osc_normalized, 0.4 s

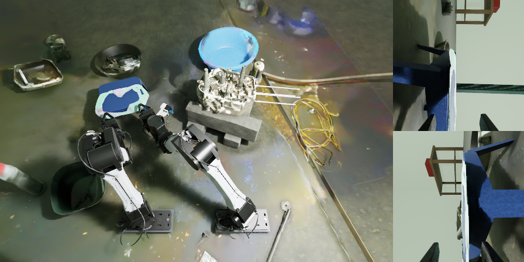R 476 247 141, 83 56 0, 0 0 -100, 44. L 423 394 144, 89 45 -4, 4 2 100, 46. Camera -136 -31 915, 53 2 -85, 0 -100 -2

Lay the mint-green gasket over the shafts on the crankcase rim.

[0.058, 0.048, -0.001, 0.001, -0.003, -0.003, 0.07, 0.064, 0.029, -0.004, 0.000, -0.006, 0.000, 0.04]
